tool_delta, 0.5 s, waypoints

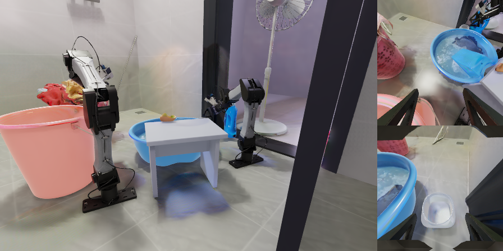R 133 355 1304, -73 53 43, 51 0 86, 92. L -368 161 866, 30 64 71, 93 -2 -37, 81. Camera 533, 0 32 95, 100 0 0

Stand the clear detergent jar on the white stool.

R501495501504502500500 L518650557447495547499
